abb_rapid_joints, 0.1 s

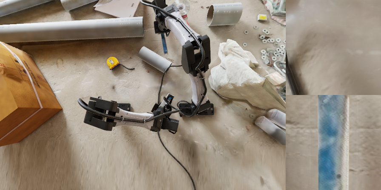R joints 24 133 115 -55 8 15, 485 -53 66, 32 1 -95, 13 -99 3, 24. L joints -103 97 51 -36 -34 -70, 29 -60 45, 53 -25 -81, -48 -88 -4, 17. Camera -10 -12 849, 12 10 -99, 1 -100 -10
T_ROB_R: MoveAbsJ [24.4,133.3,115.0,-55.0,7.6,15.2], vmax, fine, tool0;
T_ROB_R: g_MoveTo 24.1;
T_ROB_L: MoveAbsJ [-102.6,96.7,51.3,-36.4,-34.4,-70.4], vmax, fine, tool0;
T_ROB_L: g_MoveTo 16.6;

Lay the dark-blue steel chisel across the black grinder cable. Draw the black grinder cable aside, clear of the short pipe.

T_ROB_R: MoveAbsJ [24.4,133.9,115.8,-55.2,7.8,15.2], vmax, fine, tool0;
T_ROB_R: g_MoveTo 0.0;
T_ROB_L: MoveAbsJ [-99.0,94.7,49.2,-37.4,-36.3,-74.6], vmax, fine, tool0;
T_ROB_L: g_MoveTo 41.6;
